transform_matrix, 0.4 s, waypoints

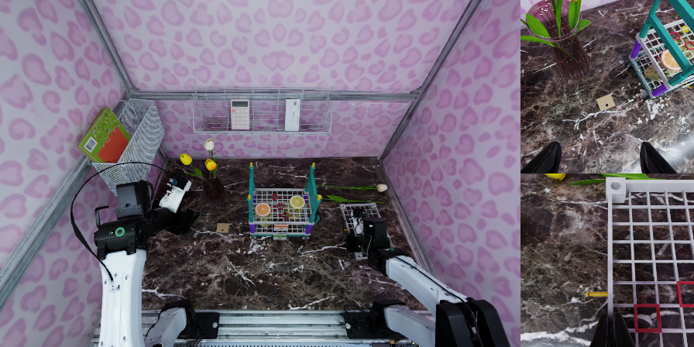R 284 -284 58, 63 3 -77, 5 -100 0, 4. L 257 282 303, 64 -31 -71, -43 -90 0, 63. Camera -81 59 886, 63 1 -77, 0 -100 -1
right matrix: 0.772 0.047 0.634 0.284 0.036 -0.999 0.031 -0.284 0.635 -0.001 -0.773 0.058; gripper: 0.004
left matrix: 0.640 -0.430 0.636 0.257 -0.302 -0.903 -0.306 0.282 0.706 0.004 -0.708 0.303; gripper: 0.063

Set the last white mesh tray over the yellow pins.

right matrix: 0.566 0.430 0.703 0.330 0.349 -0.898 0.268 -0.260 0.747 0.094 -0.658 0.178; gripper: 0.000
left matrix: 0.640 -0.432 0.636 0.257 -0.302 -0.902 -0.308 0.282 0.707 0.005 -0.707 0.303; gripper: 0.064
